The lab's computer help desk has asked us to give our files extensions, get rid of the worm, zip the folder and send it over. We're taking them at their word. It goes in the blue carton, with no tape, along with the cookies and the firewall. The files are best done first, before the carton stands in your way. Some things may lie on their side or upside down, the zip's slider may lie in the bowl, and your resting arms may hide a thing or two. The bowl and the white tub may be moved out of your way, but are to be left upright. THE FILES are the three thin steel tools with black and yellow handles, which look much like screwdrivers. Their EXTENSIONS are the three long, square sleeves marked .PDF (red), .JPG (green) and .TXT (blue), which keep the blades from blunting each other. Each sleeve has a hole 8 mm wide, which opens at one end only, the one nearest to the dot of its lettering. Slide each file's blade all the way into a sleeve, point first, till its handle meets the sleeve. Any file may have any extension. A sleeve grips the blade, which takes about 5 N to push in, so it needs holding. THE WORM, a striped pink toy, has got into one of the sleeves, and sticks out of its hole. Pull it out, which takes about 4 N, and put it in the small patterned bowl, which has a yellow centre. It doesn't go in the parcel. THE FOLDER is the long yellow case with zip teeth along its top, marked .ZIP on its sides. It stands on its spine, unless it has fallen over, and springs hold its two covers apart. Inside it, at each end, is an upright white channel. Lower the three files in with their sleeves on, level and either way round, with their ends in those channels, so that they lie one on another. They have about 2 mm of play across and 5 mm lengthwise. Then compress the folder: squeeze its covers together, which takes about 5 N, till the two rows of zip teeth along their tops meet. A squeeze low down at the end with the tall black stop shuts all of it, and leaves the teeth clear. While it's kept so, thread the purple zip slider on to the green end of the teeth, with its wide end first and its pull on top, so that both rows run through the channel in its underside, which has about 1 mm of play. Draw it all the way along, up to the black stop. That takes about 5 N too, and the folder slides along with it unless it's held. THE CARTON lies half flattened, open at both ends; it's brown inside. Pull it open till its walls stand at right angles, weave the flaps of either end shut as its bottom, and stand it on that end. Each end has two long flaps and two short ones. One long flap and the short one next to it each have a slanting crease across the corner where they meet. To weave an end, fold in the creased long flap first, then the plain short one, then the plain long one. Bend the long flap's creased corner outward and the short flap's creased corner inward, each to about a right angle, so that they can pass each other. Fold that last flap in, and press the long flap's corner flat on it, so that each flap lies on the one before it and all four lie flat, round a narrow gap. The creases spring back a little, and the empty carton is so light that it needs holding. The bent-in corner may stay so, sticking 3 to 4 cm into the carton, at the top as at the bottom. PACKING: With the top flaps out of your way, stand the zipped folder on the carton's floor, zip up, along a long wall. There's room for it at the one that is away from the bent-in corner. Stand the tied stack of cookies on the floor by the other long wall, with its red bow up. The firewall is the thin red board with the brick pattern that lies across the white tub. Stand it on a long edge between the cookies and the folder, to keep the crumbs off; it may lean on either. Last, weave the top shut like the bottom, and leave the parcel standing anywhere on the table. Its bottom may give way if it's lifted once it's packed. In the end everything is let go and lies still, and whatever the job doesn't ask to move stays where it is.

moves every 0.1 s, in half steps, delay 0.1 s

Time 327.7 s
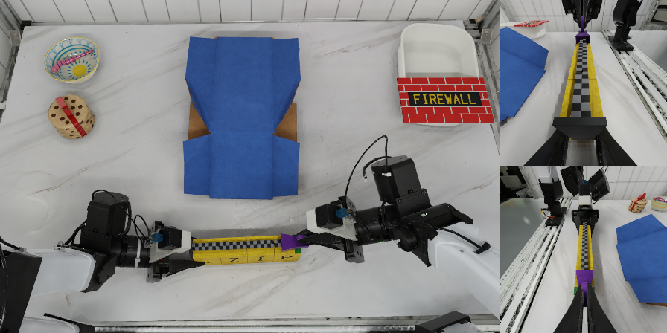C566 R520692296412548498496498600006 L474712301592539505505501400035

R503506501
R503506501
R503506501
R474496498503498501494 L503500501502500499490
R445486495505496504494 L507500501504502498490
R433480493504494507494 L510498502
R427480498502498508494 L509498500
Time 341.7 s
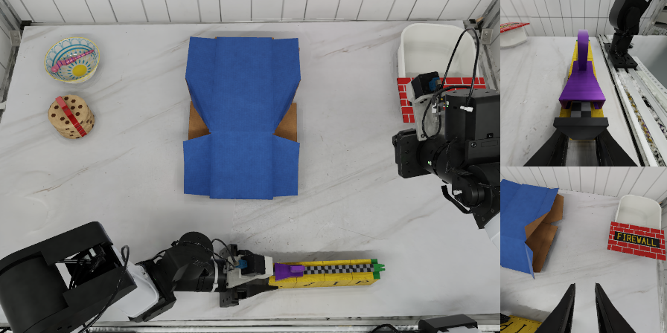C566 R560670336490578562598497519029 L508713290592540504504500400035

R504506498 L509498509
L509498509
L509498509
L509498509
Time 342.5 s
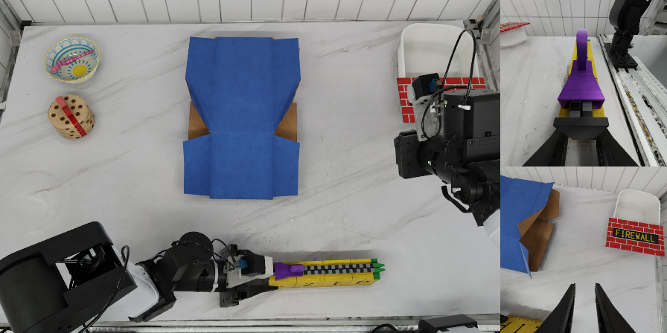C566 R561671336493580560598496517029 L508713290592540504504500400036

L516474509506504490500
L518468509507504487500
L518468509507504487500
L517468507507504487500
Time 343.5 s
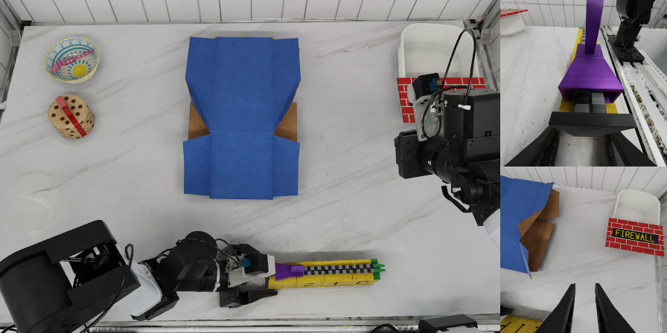C566 R561671336493580560598496517029 L508716291589545505507498400058

L510474502505504488500
L510474502505504488500
L508476503503504489500
L507478501504504491500
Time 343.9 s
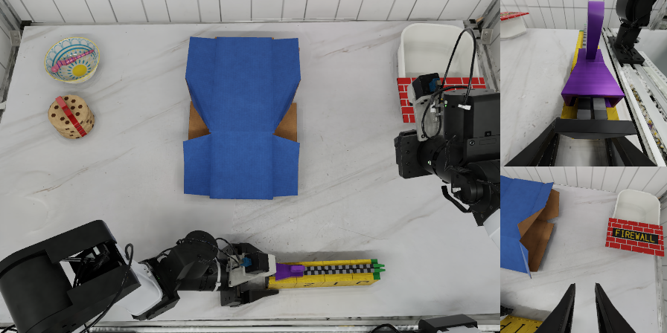C566 R561671336493580560598496517029 L508715291590544505507498400058

L507478501504504491500
L509478500504504491500
L508478503504504491500
L508478503504504491500
L508478503504504491500
L507478501504504491500
L507480501504504491500
L507480501504504491500
L507480501504504491500
L507482501504504491500
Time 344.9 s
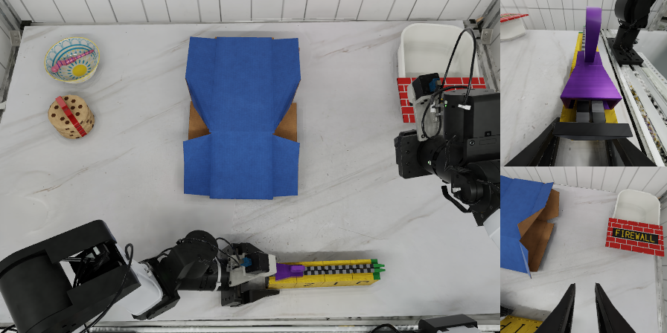C566 R561671336493580560598496517029 L508715291590543505506498400058

L507482501504504491500
L504484500503502494500
L504486500503502494500
L504486500503502494500
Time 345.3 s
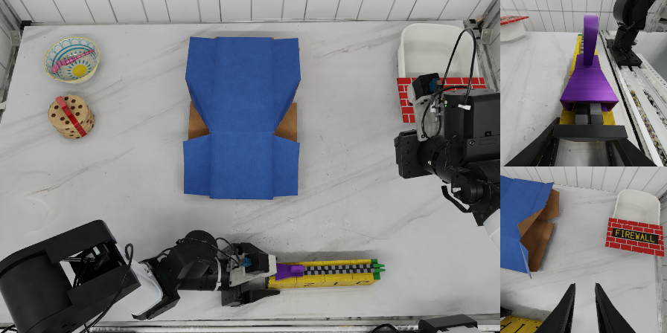C566 R561671336493580560598496517029 L509714291590542504505499400058

L504486503503502494500
L504486503503502494500
L504486503503502494500
L504486500503502494500
L504486500503502494500
L504488500502502495500
L503490501
L503490501
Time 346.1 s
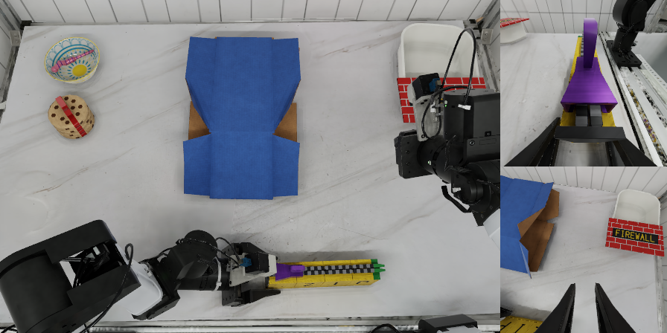C566 R561671336493580560598496517029 L509714291591542504505499400058

L503490501
L503490501
L503490501
L503490501
L503492501
L503492501
L501492502
L501492502
L501494502
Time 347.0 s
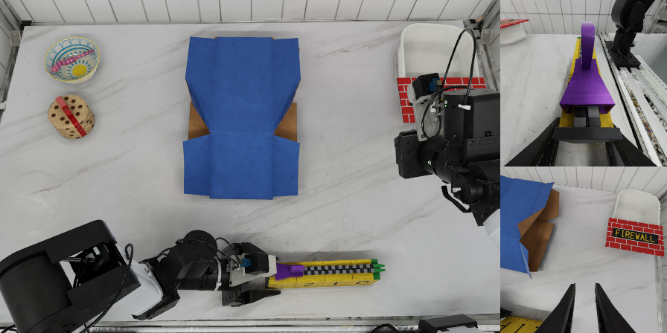C566 R561671336493580560598496517029 L509714291591541504505499400058

R492506489498490501470 L501494502503500496460
R483510477497480499470 L501494502503500496460
R461526448495454498490 L501494502501500497461
R441540418491432496500 L501494502502500499466
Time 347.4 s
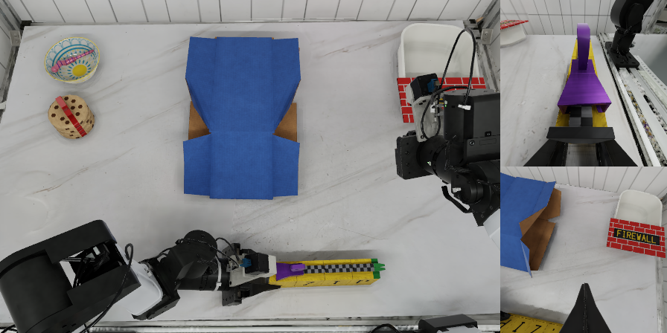C566 R560671335491580560598496521000 L509713291591541503504499400035

R422556392489412497500 L501496502502500499466
R411560382490402498500 L501496502502500499466
R409562379492398502500 L501494502
R407560375496396505500 L501496502
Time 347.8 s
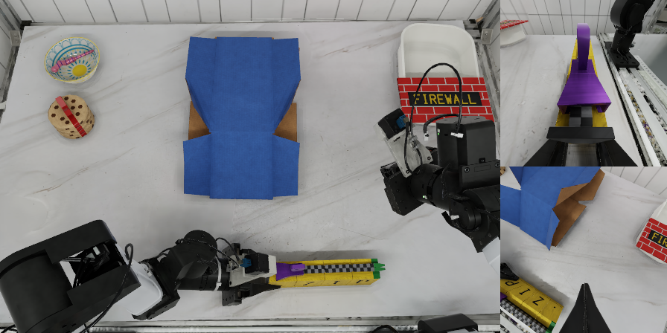C566 R551677320471582549583495556000 L509713291591541503504499400035

R406556373497396508500 L501496502
R408552372500396513500 L501494502
R412550377502400517500 L501496502
R418548378504406520500 L501496502
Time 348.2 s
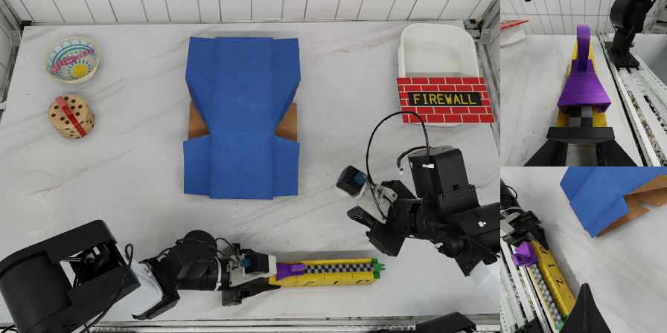C566 R539686302449582528545497589000 L509713290591541503504499400035

R429540395504420520500 L501496502
R442530415505434522500 L501496502
R458518443504454520500 L502494504
R469514458502468517500 L501496502
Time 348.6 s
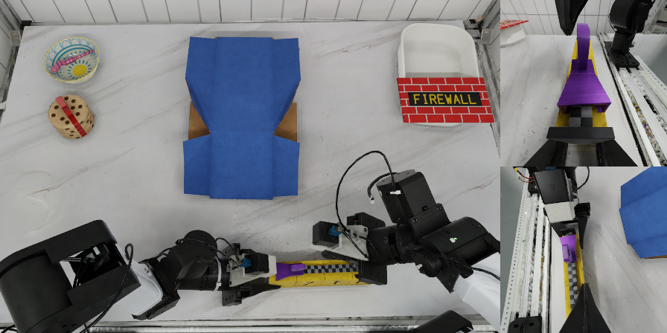C566 R531692288437578507508498600000 L509713290591541503504499400035

R481510472499480512500 L501496502
R489508479497488508500 L501496502
R495508482497492506500 L501496502
R497508481494494506500 L501496502
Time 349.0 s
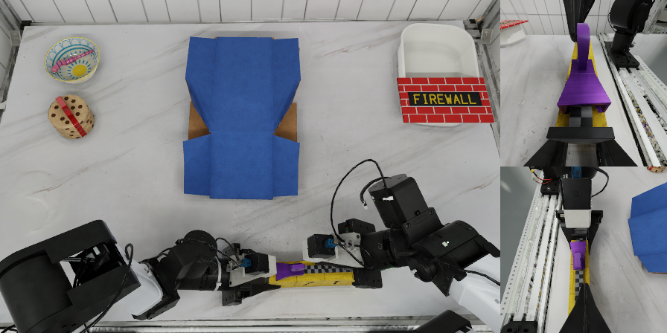C566 R528693286434575503500495600000 L509713290591541503504499400035

R497510481494494506500 L501496502
R499510480494494506500 L501496502
R499510480493494504500 L501496502
R499510480493494504500 L501496502
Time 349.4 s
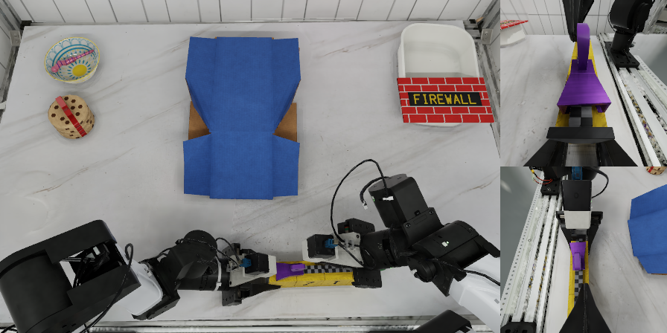C566 R528693286434575503499495600000 L509713290591541503504499400035

R499510480493494504500 L501496502
R499510480493494504500 L501496502
R499510480493494504500 L501496502
R499510480493496504500 L501496502
R499510480491496505500 L501496502
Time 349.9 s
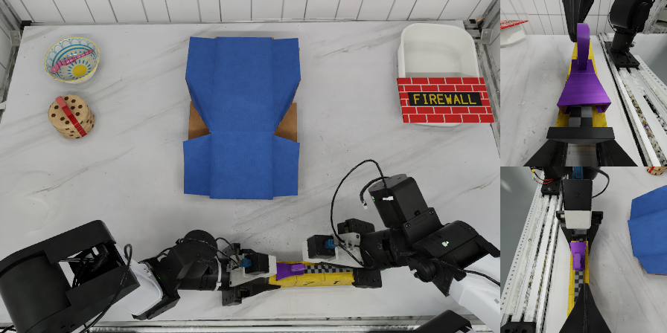C566 R528693286433575503499495600000 L509713291591541503504499400035

R498508483493496504500 L501496502
R499504485495496503500 L501496502
R500504487495496503500 L501496502
R500506487495496503500 L501496502
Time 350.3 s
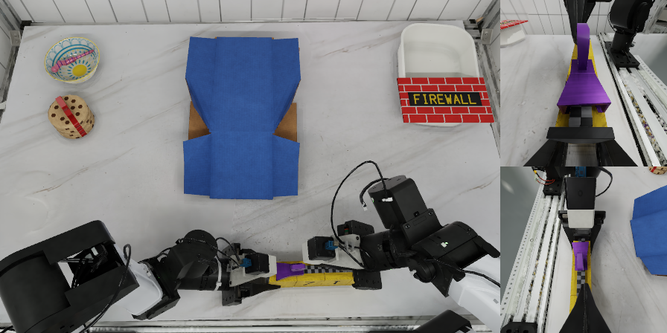C566 R528693285433574502498496600000 L509713291591541503504499400035

R500506487495498503500 L501496502
R500506487495498503500
R500506487495498503500
R500506487495498503500
R500506487
R500504487495498503500
R501504488
R488508486495496503500
R478512484495496503500
R477512487
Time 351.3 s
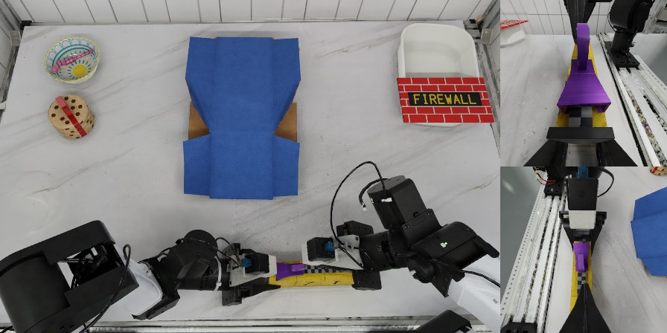C566 R527693285433574501496496600000 L509713291591541503504499400035

R483512493
R492510497
R498510496
R498510496
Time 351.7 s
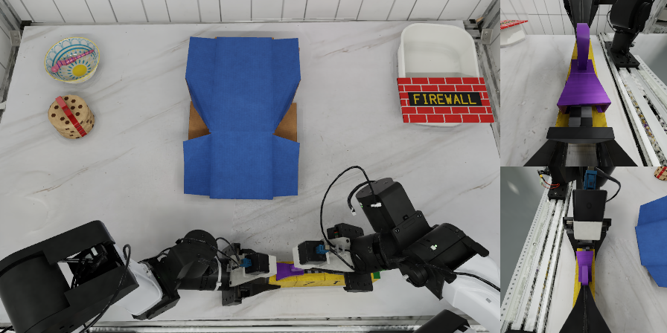C566 R524693284431573499495496600000 L509713291591541503504499400035

R495512496
R486506496498502501500 L504494503
R481500499500500504500 L506492503503500496490
R475494500502500508500 L509488504503500494490
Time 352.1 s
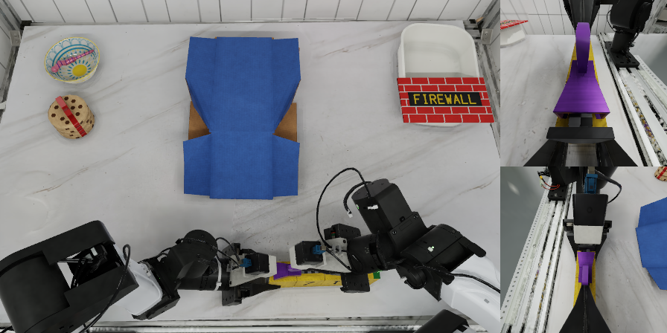C566 R522693283431573499495496600000 L509713291591541503504499400035

R471488502501498511500 L512486505503500494490
R470488502502498512500 L512484505505500493490
R464484501503496514500 L514482504505500493490
R460478501506494515500 L514482506505500493490
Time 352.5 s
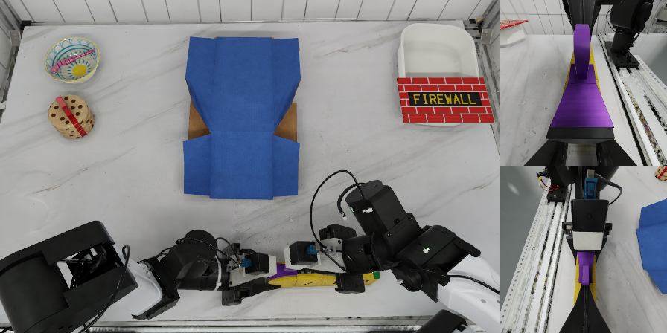C566 R521694283432573499496497600000 L509713291591541503504499400035

R456474503508492519500 L514482506505500493490
R456470503507492521500 L514482506504500491490
R454466504508492523500 L514482506504500491490
R455464505509490525500 L514480506504500491490
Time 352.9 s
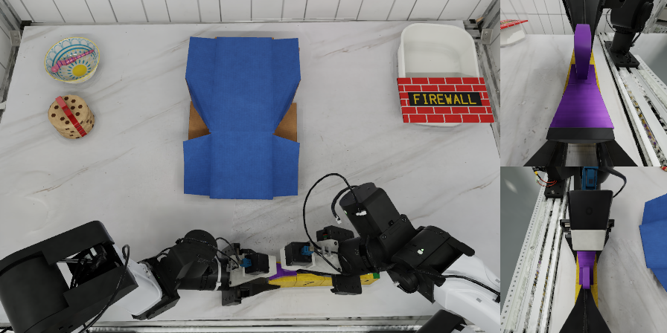C566 R520695283434575499497498600000 L509713291591541503504500400035

R457464505510490527500 L516480505504500491490
R470474502506492520500 L512486505503500494490
R485486501505496513500 L507492505503498496490
R496490502503496510500 L505494504
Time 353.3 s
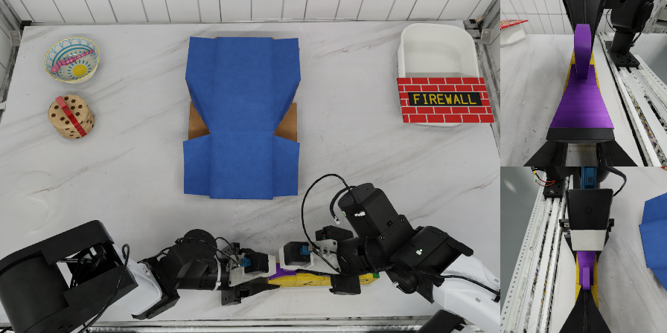C566 R520695283435576500498498600000 L509713291591541503504499400035

R509496500501498506500 L503498501501500497490
R521496500501498506500 L503496501
R529496498501498506500 L503496501
R534502491 L503498501
R526506484495496503500 L503496501
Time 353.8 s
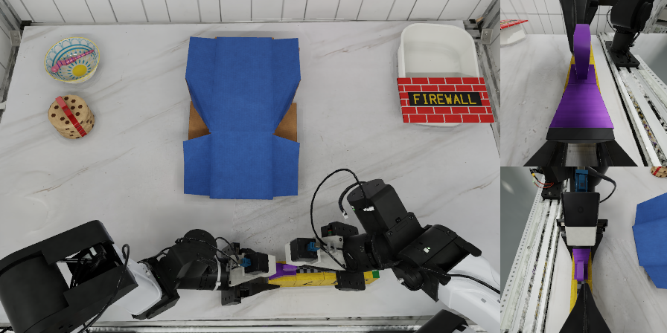C566 R522694285433574502498495600000 L509713291591541503504499400035

R521504480494494501500 L503496501
R517500482493496499500 L503496501
R518494483494496501500 L503496501
R519488488494498501500 L503496501
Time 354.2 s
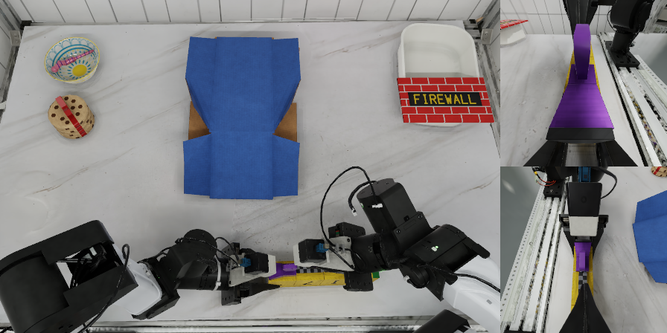C566 R525694284433574501497496600000 L509713291591541503504499400035

R516482492 L503498501
R511482492 L503498501
R506486490 L503496501
R504490491
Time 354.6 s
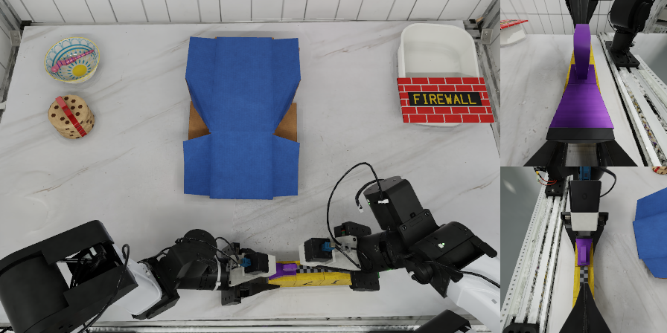C566 R527693284433575500497497600000 L509713291591541503504499400035

R503492492
R502490495 L503498501
R502490495
R502490495 L503498501
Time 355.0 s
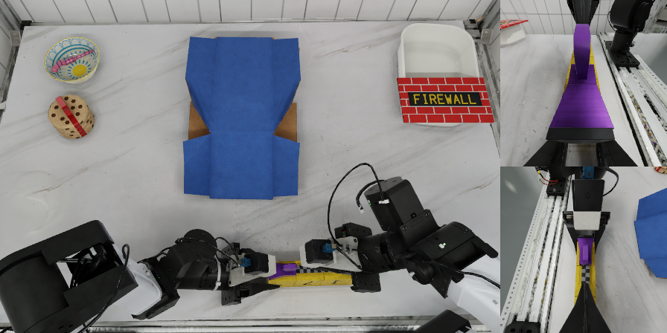C566 R527693284433575500496497600000 L509713291591541503504499400035

R502490495
R500490496 L503498501
R500490496 L503496501
R501492497 L503496501
R501494497 L503496501
R501494497
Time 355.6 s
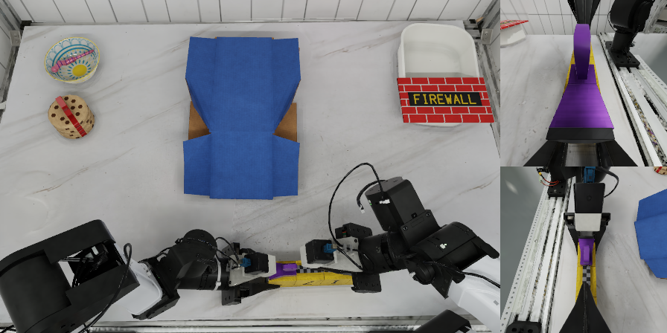C566 R527693283433574499496498600000 L509713291591541503504500400035

R501494497 L502496499
R501494497 L502496499
R501494497 L503496501
R501494497 L503496501
R501494497 L502496499
R501494497 L503496501
L502496499
L502496499
L503496501
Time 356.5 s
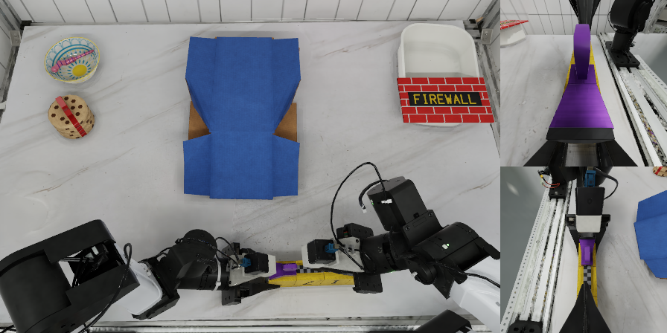C566 R527692283432574499496498600000 L509713291591541503504500400035

L503496501
L502496499
L502496499501500497524
L502496499501500497524
L502496499500500500521
L493520495493500508500
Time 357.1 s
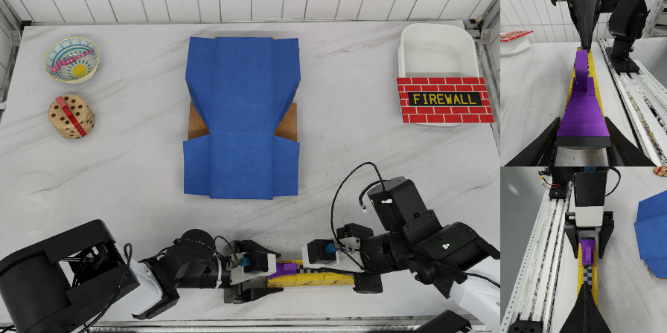C566 R527692283432574499496498600000 L511710292593535505504504400058

L488532490490500515500
L485536490488500515500
L485540488487500518500
L485540488487500518500
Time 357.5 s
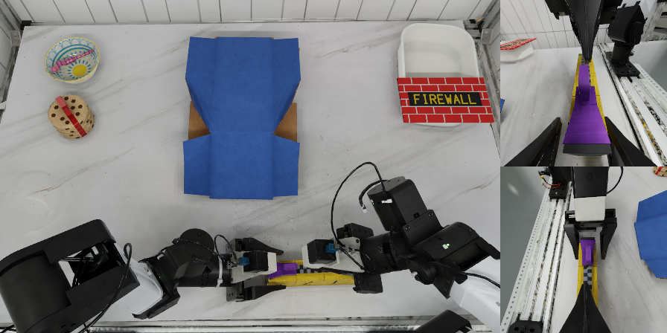C566 R527692283432574499496498600000 L512708293594533506504505400058

L485540488487500518500
L485540488487500518500
L485540488487500518500
L485540488487500518500
L485540488487500518500
L485538488488500515500
L488532490490500515500
L489526492492500511500
